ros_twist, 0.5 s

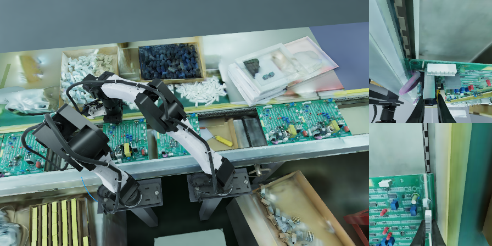R 315 217 256, 1 9 -100, 100 -5 0, 6. L 165 237 273, 10 -52 -85, 99 16 2, 15. Camera -202 3 1106, 49 -7 -87, -12 -99 1

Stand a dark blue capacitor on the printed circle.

right_twist: {linear: {x: -0.005, y: 0.005, z: -0.002}, angular: {x: 0.02, y: -0.02, z: 0.00}}
right_gripper: {position: 0.000}
left_twist: {linear: {x: 0.000, y: 0.000, z: 0.000}, angular: {x: 0.00, y: 0.00, z: 0.00}}
left_gripper: {position: 0.000}
